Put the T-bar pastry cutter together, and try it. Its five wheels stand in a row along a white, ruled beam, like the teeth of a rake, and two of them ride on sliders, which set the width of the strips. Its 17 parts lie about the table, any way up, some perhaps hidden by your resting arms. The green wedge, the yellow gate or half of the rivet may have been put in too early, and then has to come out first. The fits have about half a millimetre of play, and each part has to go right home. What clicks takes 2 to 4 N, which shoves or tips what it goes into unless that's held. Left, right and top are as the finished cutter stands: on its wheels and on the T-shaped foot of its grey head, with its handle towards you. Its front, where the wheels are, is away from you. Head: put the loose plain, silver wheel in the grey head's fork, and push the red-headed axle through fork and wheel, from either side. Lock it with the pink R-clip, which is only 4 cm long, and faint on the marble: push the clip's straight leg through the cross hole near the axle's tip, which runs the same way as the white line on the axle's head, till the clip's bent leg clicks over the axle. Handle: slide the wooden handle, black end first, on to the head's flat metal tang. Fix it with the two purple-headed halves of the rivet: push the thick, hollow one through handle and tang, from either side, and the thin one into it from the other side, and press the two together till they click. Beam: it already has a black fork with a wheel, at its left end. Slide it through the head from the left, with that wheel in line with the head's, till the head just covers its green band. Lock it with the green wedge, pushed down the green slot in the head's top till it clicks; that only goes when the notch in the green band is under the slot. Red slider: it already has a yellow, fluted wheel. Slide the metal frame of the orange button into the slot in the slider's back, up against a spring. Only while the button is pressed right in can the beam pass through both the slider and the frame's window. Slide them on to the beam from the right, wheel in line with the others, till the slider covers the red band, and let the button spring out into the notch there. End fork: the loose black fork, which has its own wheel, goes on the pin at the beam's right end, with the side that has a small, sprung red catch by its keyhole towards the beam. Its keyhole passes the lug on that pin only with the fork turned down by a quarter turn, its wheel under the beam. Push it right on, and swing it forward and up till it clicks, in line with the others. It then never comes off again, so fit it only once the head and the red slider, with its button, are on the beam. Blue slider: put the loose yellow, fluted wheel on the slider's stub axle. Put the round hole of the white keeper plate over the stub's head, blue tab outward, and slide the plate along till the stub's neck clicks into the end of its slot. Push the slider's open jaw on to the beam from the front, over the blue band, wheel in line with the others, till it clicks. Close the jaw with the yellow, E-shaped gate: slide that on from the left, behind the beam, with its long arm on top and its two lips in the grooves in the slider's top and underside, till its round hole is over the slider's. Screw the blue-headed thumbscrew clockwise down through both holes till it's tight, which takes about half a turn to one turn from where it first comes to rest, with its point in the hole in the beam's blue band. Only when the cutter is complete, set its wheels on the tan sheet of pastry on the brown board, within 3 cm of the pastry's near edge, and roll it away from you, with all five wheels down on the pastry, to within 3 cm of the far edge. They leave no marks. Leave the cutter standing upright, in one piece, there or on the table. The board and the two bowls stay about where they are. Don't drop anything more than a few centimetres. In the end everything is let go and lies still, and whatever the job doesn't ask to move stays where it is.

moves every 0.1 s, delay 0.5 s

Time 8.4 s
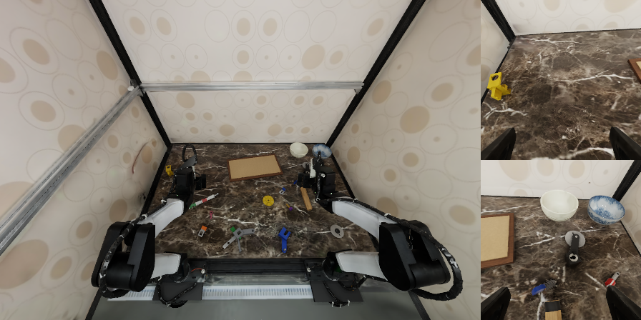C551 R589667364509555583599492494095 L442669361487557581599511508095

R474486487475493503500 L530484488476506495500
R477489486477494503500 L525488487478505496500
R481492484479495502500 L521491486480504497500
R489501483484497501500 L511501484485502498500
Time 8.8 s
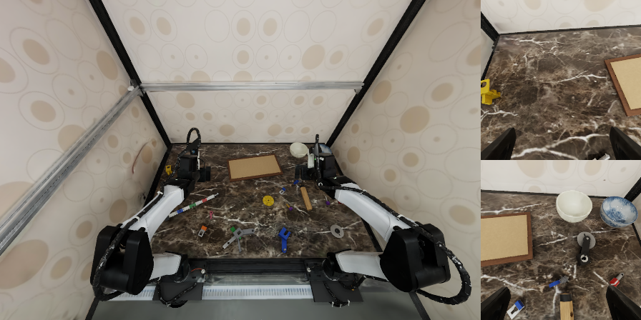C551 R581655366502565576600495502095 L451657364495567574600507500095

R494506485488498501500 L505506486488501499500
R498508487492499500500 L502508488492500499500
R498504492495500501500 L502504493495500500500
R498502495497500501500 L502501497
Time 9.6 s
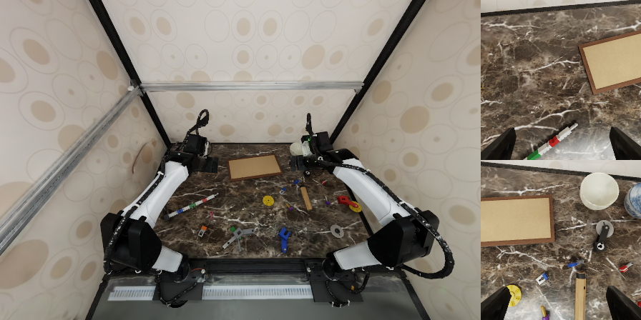C551 R573648363494582557599500510095 L461650362504582556600501492095

R498500498 L502499499
R498500498 L502499499
R498500498 L502499500
R498499499
R498499499
R498499499
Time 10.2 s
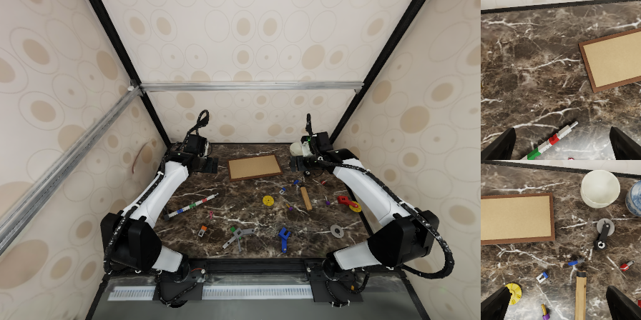C551 R573649363494583556599500510095 L461650361504583556600501492095

R498499499
R498499499
R488501494 L493495496499501499500
R479502489498499500500 L487491491497502499500
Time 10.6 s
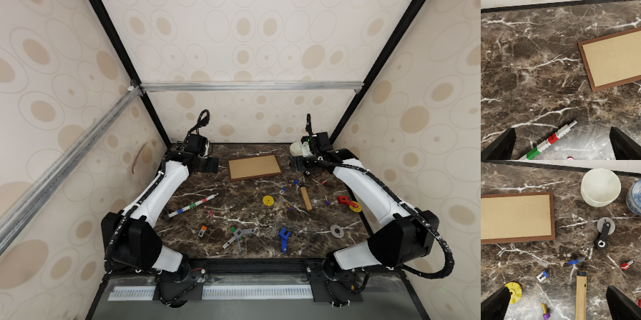C551 R573649363494583556599500510095 L461650361504583555600501492095

R472502479 L485489477496503499500
R475501471497500499500 L485489464495503500500
R480501467497502499500 L487489455495504500500
R487498462498503499500 L491494449495504500500
R491497459498503499500 L492502446494504501500
R494497458498503498500 L493506447493503502500
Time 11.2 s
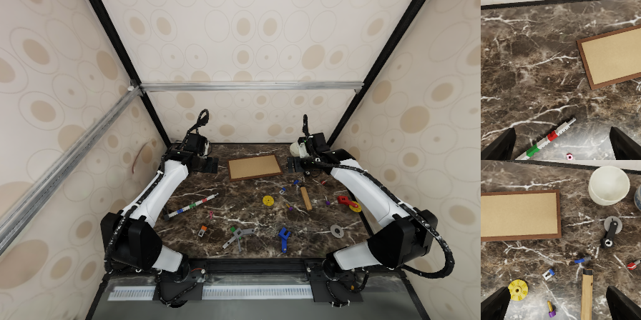C551 R566649360491584554599502514095 L460649360505585553600499491095

R498498457497502498500 L496506448494503502500
R502500455497502497500 L498506449494503502500
R505501455496503497500 L500507449494503501500
R510500455497502497500 L499508449494502502500
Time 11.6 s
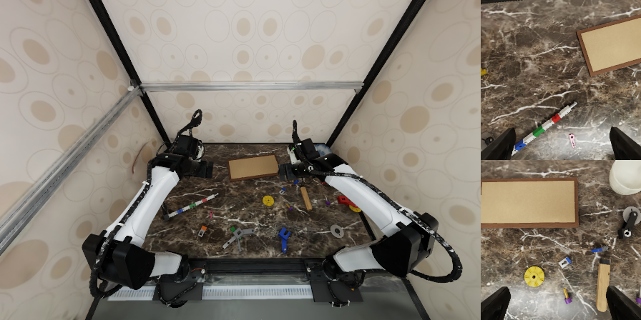C551 R557649349489585551599503516095 L457644347507586551599499489095

R515500455497502497500 L499509448495501502500
R519502456497502496500 L499510449495500502500
R523502457497502496500 L498511450495499503500
R527503458496502495500 L498511451495498503500
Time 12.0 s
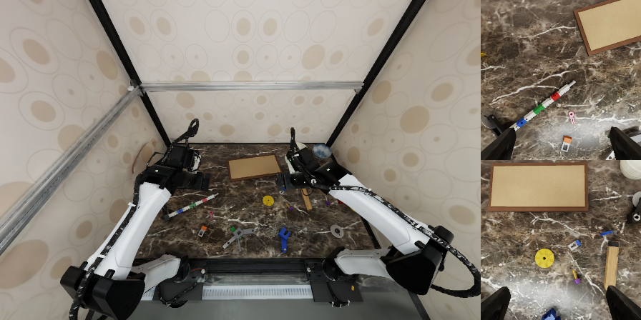C551 R553648336488587548598504518095 L457644332509587548599498485095

R529504460496502495500 L497513453495498504500
R532503463497501495500 L495512462495497504500
R533503468497501495500 L493512473496495504500
R532503473497501495500 L492510482497494504500
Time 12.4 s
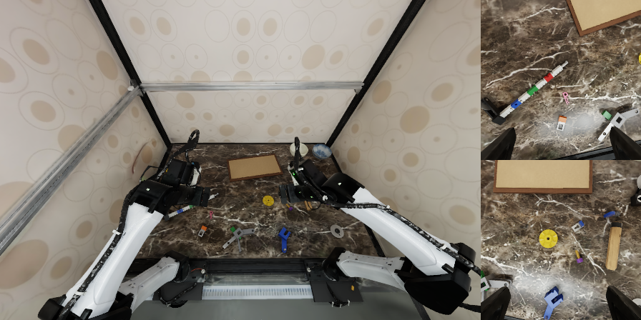C551 R555647322487588546598505520095 L459644317511588546598498481095

R527504478498501495500 L492511487498495504500
R522506482497501495500 L492509489499496503500
R520506486498501495500 L491507493499496503500
R519504490498501495500 L492507495499497503500
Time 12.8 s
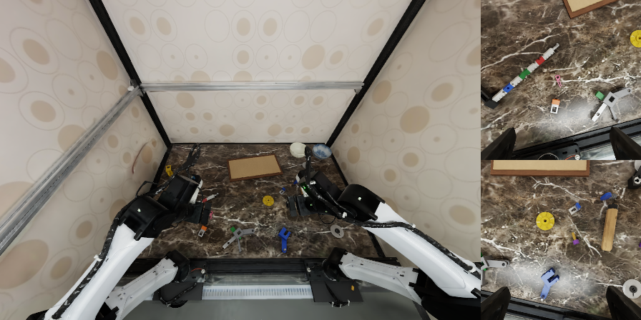C551 R562646311487589544598505520095 L462644305512589544598497478095

R518503492499500496500 L492507497499497503500
R517503493499500496500 L493506498499498503500
R516503493499500497500 L493506498500498503500
R515503493498499497500 L493506498500499503500
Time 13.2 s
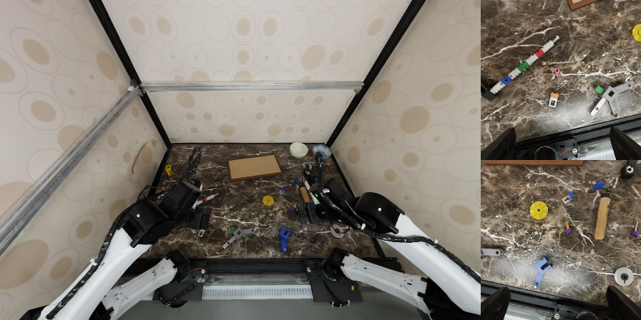C551 R567646306488590543598504520095 L462645302511590543598498480095

R513503494498499497500 L493506498500499503500
R510504494498499497500 L494506498500499503500
R507504495499498497500 L494506498500499503500
R506503496 L493506498500499503500
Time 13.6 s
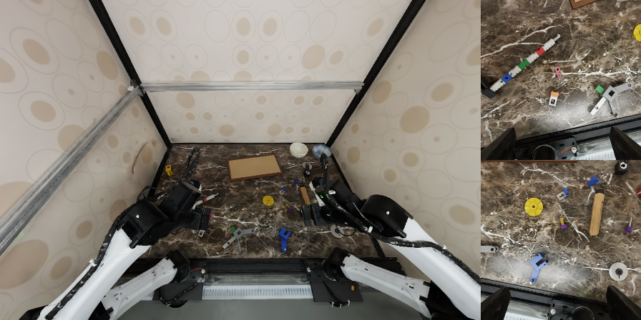C551 R570645304489590543598503519095 L461645301510590542598497481095

R505503497 L493506498500499503500
R505503497 L493506498500499503500
R505503497 L493506498499499503500
R505503497 L493506498500499503500
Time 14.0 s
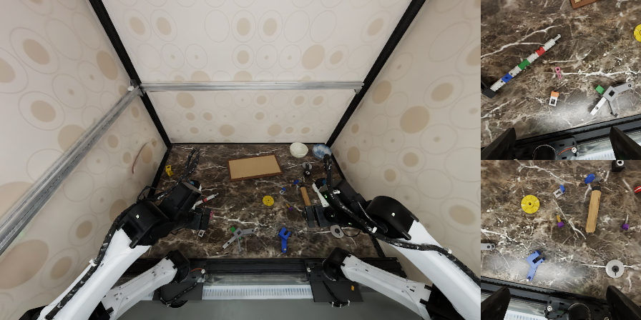C551 R572645303490590542598502519095 L462645301510590542598498481095

R505503498 L493506498500499503500
R505503498 L494506498500499503500
R505503498 L493506498500499503500
R505503498 L493506498500499503500
R505503498 L493506498499499503500
R505503498 L493506498499499503500
R500506498500496499460 L495508506500499503500
R494509497500492499460 L497510513500499502500
R484512498501485500467 L501514526500498501500
R475513501502479501487 L505517537
R469513502503475502493 L507515537501500499500
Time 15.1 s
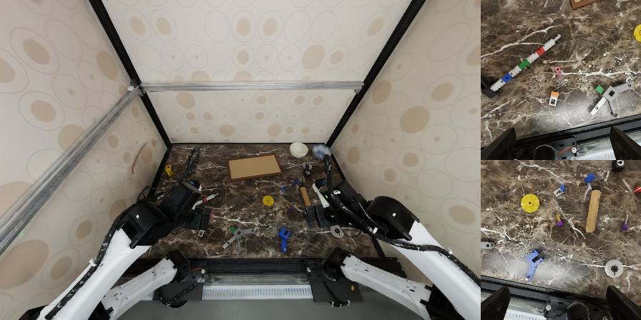C551 R573645303490590542598502520095 L461645301510590542598498482095

R466513503503473503500 L508512533502501498500
R464513503504472504500 L506507520503502498500
R463513503504472504500 L503503510503502498500
R461513502504471504500 L500503504
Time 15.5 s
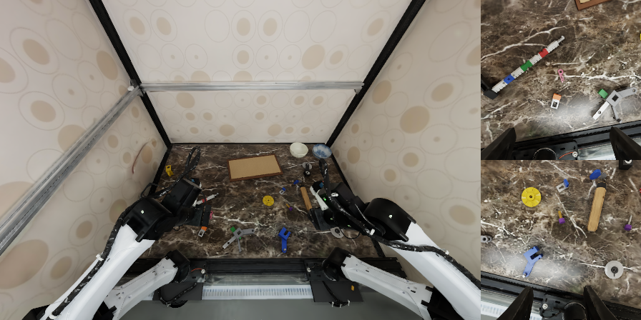C551 R571649302488591539595500530043 L461648307507591541599499486095

R460512503504471504500 L498504502
R460514503504471504500 L498504501
R460515502504471504500 L498504501
R460515501504471505500 L497505500
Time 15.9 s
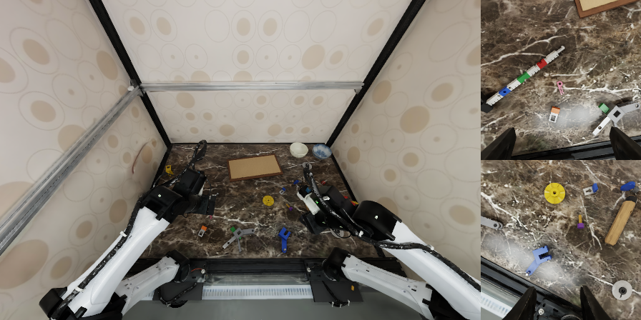C551 R563655301477591535585501553042 L464650315508591541599498486095

R459513500504470506500 L497505500
R459514500504470506500 L497505500
R458515500503470506500 L497505500
R458517499503470506500 L497505500
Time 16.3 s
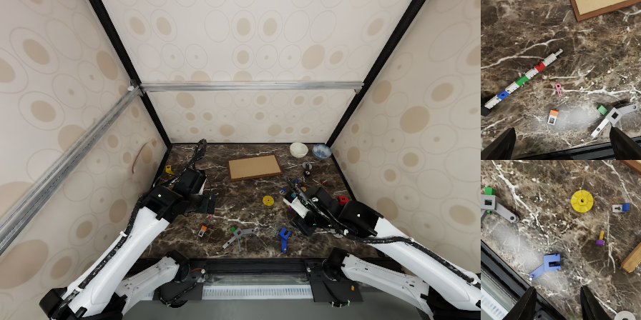C551 R553661302468591528567501574042 L464650315509590542599497485095

R458517498503470506500 L498503500
R457518497504470506500
R457519496504470506500
R456522496503470506500
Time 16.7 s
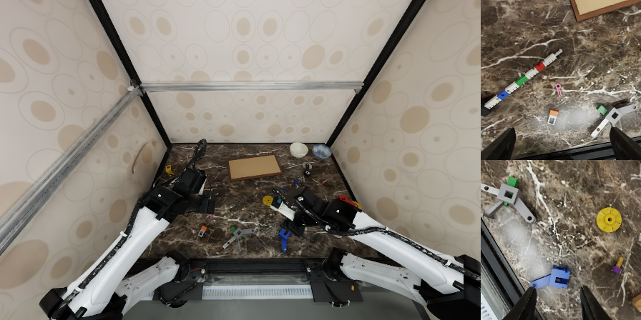C551 R543667302461590518545502589042 L464651315509591542599497485095

R457523496503472506500
R465515497503478507500
R468510498503483508500
R470507499503486508500
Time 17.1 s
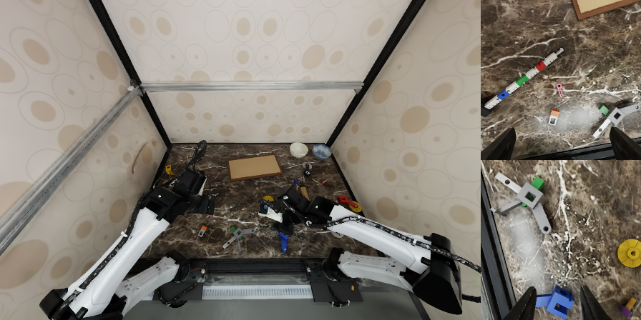C551 R533674301456590507519502598042 L463651315509591542599498485095

R472510497502488506500
R475509497501490505500
R477505498501492505500
R479503499501493505500
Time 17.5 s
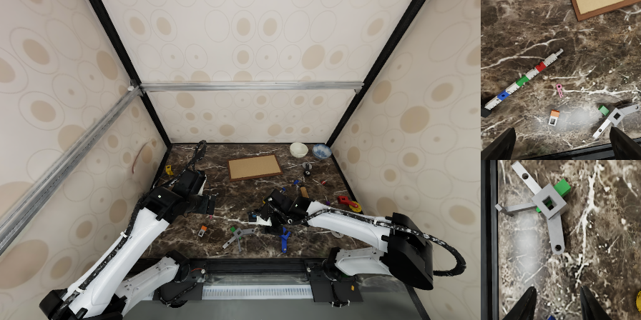C551 R525683301455589498497501600042 L463651315509590542599497485095

R481502499501494505500
R484499499500495505500
R486499498500496504500
R486501498500497504500
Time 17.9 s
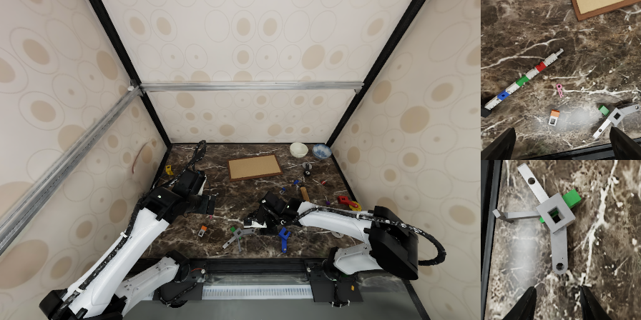C551 R520688300454589494489500599042 L463651315509590542599497485095

R486503497499497503500
R487503497499498503500
R489501497499498503500
R490498497499498503500
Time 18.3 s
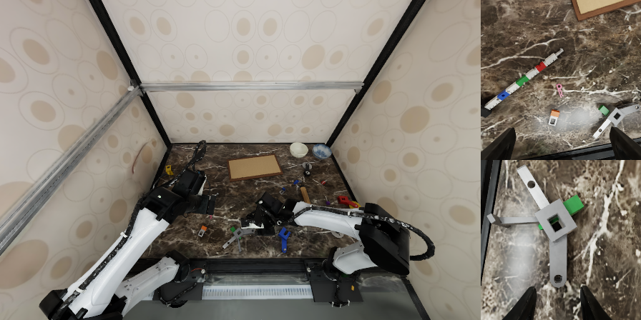C551 R517690300453588494486499599042 L463651315509590542599497485095

R491498497499498503500
R492499497499498503500
R492499496499498502500
R492499496498499502500
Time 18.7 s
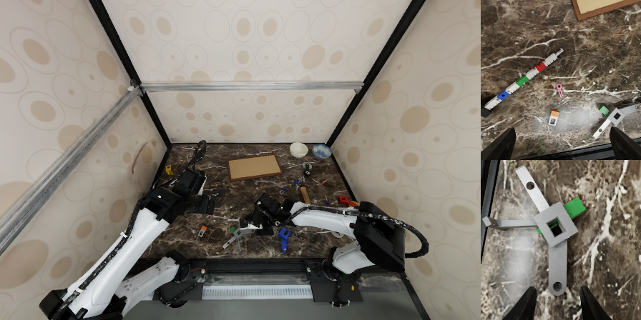C551 R516691300453588494485499599042 L463651315509590542599497485095

R493499496
R493499496
R493499496
R493499497
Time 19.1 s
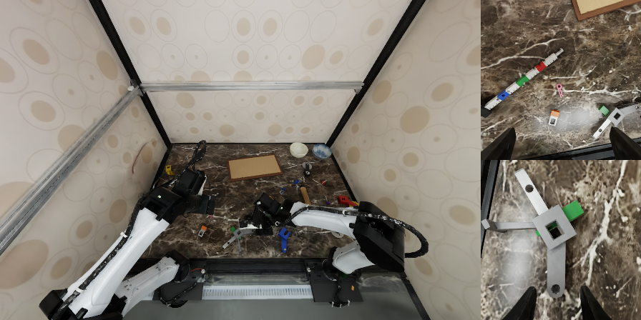C551 R515691300452588494485498599042 L463651315509590542599497485095

R493499496
R493499496
R493499497
R493499497
R493499496
R487505495
R483510494498498501500
R482511495
R483509497
R483505499500500503500
R484505500500500503500
R485505500
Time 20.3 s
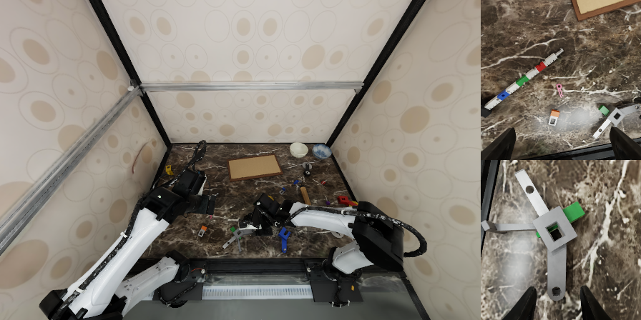C551 R514693299453588493483499599042 L463651315509590542599497485095

R487505500
R488503500
R488503500
R488505500
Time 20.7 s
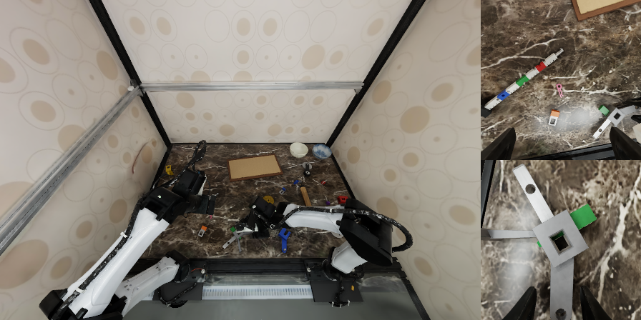C551 R512697298453588492482500598042 L463651315509590542599497485095

R489504499
R491501499
R492499500
R493499500
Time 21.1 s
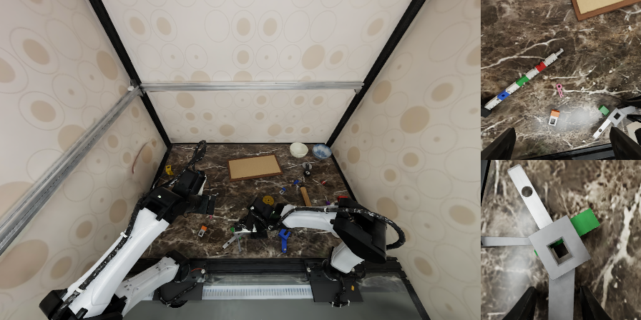C551 R510698298453588492482500598042 L463651315509590542599497485095

R493500500
R493499500
R493499500
R494500500
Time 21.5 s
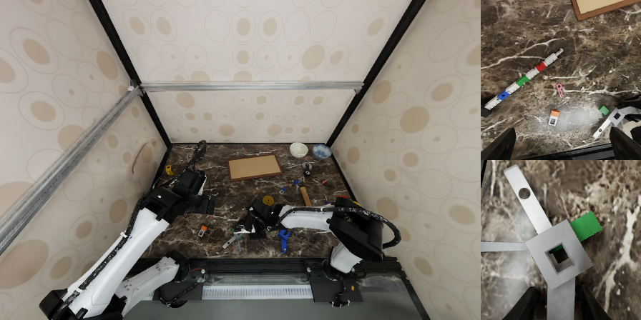C551 R509699298453588492482500598042 L463651315509590542599497485095

R494500500
R494500499
R494500499
R494500499
R494500499
R493500499
R492500500
R494499501
R496499501
R497499500
R498500500
R498500500
R498500500
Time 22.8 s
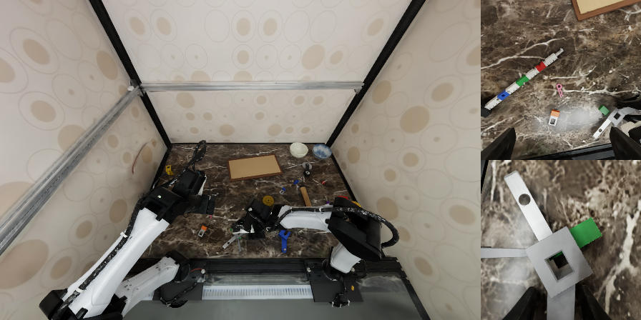C551 R508699298452587492482500598042 L463651315509590542599497485095

R498500500
R498500500
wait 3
R500500500500500500460
R500500500500500500460
R500500500500500500481
R500500500500500500480
R500500500500500500480
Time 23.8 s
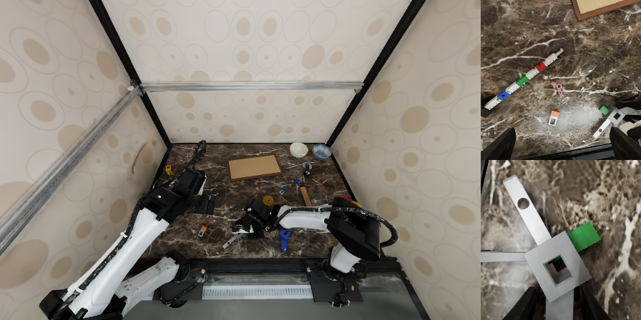C551 R507699298452587492483500598042 L463651315509590542599497485095

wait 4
R501493500
R502486500
R502480500
R502474500
R501469500
R501468500
R502476500
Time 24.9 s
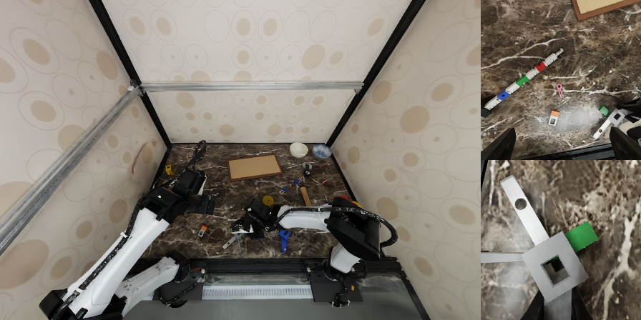C551 R507699298452588491483500599021 L463651315509590542599497485095

R503484499
R504491499
R502491499
R501490500
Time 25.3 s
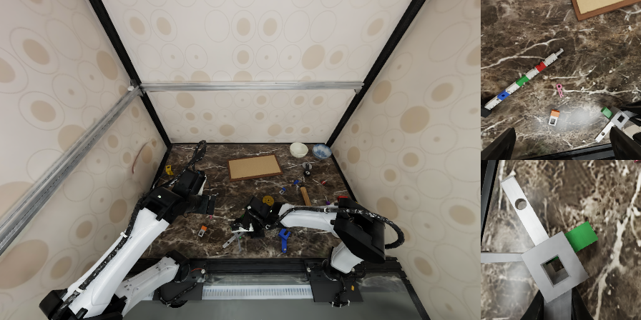C551 R507693298452587492483500599021 L463651315509590542599497485095

R500490500
R500490501
R500490501
R500490501
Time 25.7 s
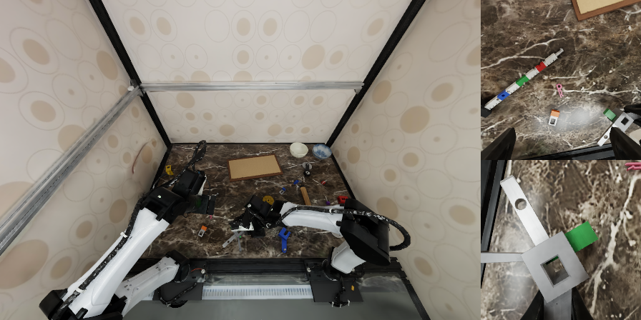C551 R508692298453588491483501599021 L463651315509590542599497485095

R500490501
R500490501
R500490501
R499493501
R499496501
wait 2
R501497507503498503490 L503500503498502497460
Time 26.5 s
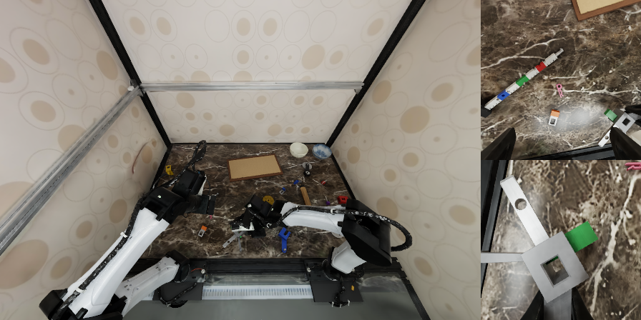C551 R508690298453588491483500599021 L463651315509590542599497485095

R502494513506496505490 L506499506497505494460
R503490522510491509490 L513498511494509489460
R504488531514488512490 L521495515492514485477
R505488533516485513490 L527492519492517482488
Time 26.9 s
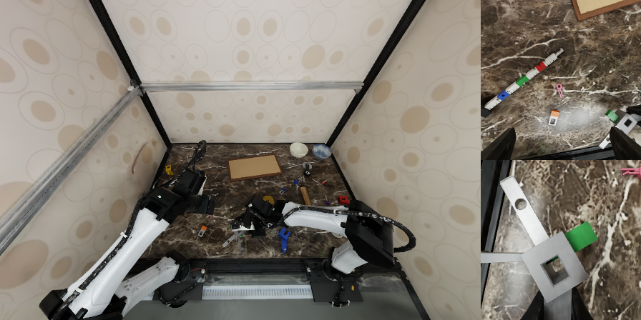C551 R508690298452587492483500599021 L463651315509590542599497485095

R504489531517483514490 L531491518492519480500
R503489529518481514490 L533491516493520479500
R502488529518481515490 L533491515492520478500
R502487528519481515490 L534492513492519478500
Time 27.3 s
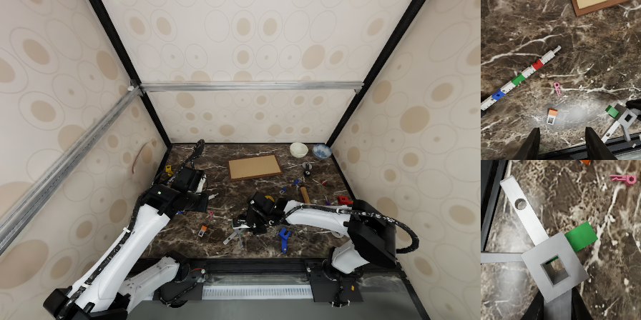C551 R509687304448585496479491597021 L464653318516593534598490483035

R502486528519480516490 L534493512491519477500
R502487527518480515490 L536496509490519477500
R501488527518480515490 L537496509490519477500
R500490528518480515490 L541500507490518477500
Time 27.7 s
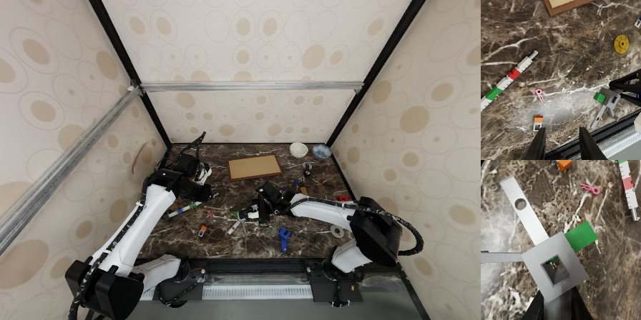C551 R511683316438579503469472591021 L471653324536591521591470471034

R498490527517481514490 L541502505490516478500
R496492520513484512490 L535500501492513482500
R495493512510487510490 L531500499496509487500
R495496506507489508490 L529500497499507490500
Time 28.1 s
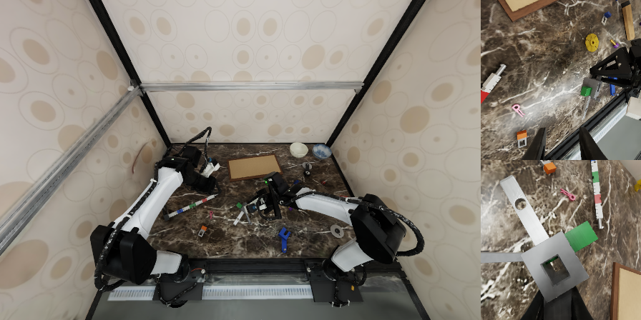C551 R514678327428569507461452578021 L479655330555583505578450462034

R497499504504491507490 L527501496499505492500
R498501505503493506490 L522506496497504493500
R498502505502495505490 L518508496496502495500
R498502504501496504490 L516508496496502495500
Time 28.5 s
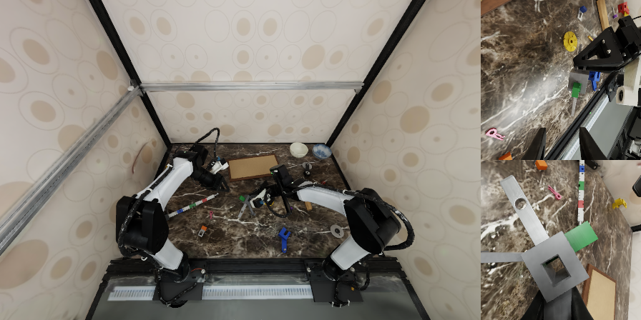C551 R514675335421560507457437565021 L487658333567574491566436460034

R498502503500496503490 L514504496496501496500
R499503502499497503490 L514504496496501496500
R499505501498498502490 L514505495496501497500
R500507499497498502490 L514507494496501497500
